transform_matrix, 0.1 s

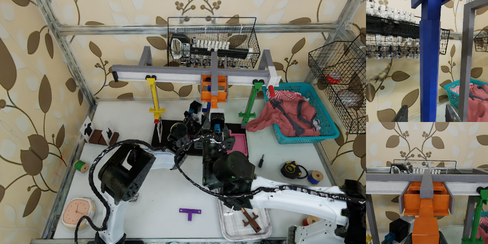R 279 -29 412, 99 -7 14, -7 -100 0, 22. L 454 -37 275, 79 -55 27, -57 -82 -1, 38. Camera -115 49 881, 62 2 -78, 0 -100 -2
right matrix: -0.140 -0.074 0.987 0.279 0.013 -0.997 -0.073 -0.029 0.990 0.003 0.141 0.412; gripper: 0.022
left matrix: -0.227 -0.573 0.787 0.454 0.148 -0.820 -0.554 -0.037 0.963 -0.010 0.271 0.275; gripper: 0.038

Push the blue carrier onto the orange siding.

right matrix: -0.141 -0.074 0.987 0.279 0.011 -0.997 -0.073 -0.029 0.990 0.001 0.141 0.412; gripper: 0.017
left matrix: -0.247 -0.566 0.787 0.448 0.165 -0.825 -0.541 -0.031 0.955 -0.004 0.297 0.287; gripper: 0.068
